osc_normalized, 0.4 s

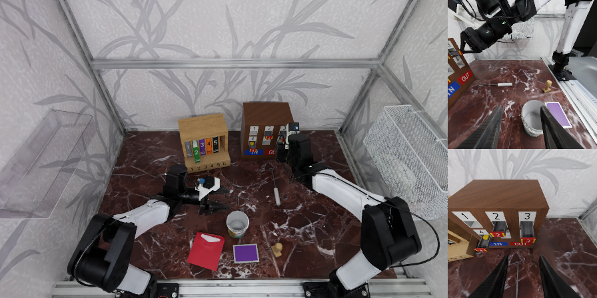R 475 -187 199, 89 0 -45, 0 -100 0, 49. L 258 49 172, 0 -98 -19, -100 0 0, 57. Camera -119 59 889, 64 0 -77, -1 -100 0

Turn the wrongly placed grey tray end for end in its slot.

[0.060, -0.016, 0.002, 0.014, 0.001, 0.001, -0.07, 0.000, 0.000, 0.000, 0.000, 0.000, 0.000, -0.21]
